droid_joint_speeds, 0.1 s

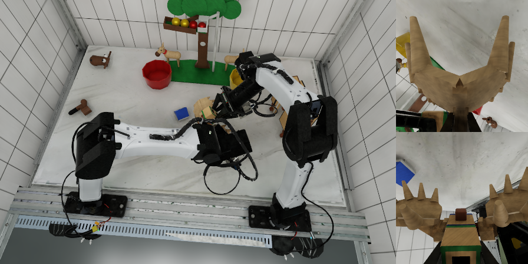R joints 21 109 91 -73 -44 88, 291 -71 165, -26 65 -71, -93 -37 1, 31. L joints -73 111 87 -48 -44 65, 231 -69 142, 71 -1 -70, -52 66 -54, 13. Camera -147 -41 847, 48 3 -88, 7 -100 1

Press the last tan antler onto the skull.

[-0.04, 0.01, -0.02, -0.06, 0.12, -0.02, 1.00, 0.07, -0.09, -0.12, 0.03, 0.01, 0.12, 1.00]
